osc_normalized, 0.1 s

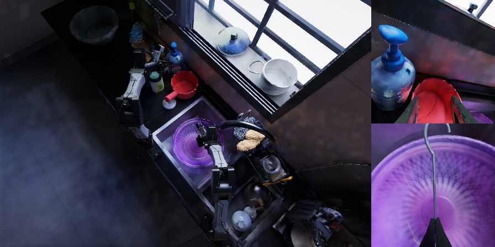R 285 150 -44, 0 55 -84, 96 -23 -15, 3. L 374 544 252, 94 -14 -32, -1 -93 38, 41. Camera 18 -33 1101, 21 26 -94, 77 -64 0

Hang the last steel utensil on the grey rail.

[0.002, 0.016, 0.017, 0.028, 0.011, -0.030, 0.99, -0.024, -0.078, -0.027, -0.027, 0.032, -0.012, 0.10]
